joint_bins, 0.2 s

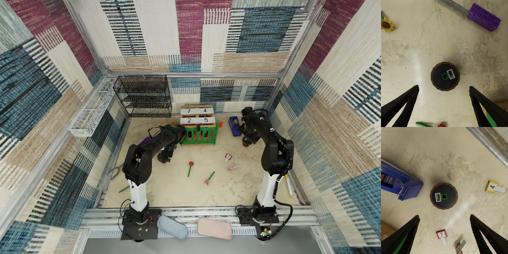R joints 2 114 99 -65 14 53, 425 -331 112, 17 -23 -96, -80 -61 0, 92. L joints -29 111 89 -77 -24 -113, 323 207 98, 6 43 -90, 99 -13 0, 92. Camera -124 30 897, 64 1 -77, -1 -100 -2

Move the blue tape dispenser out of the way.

127 123 124 137 123 100 255 128 128 128 128 128 128 255
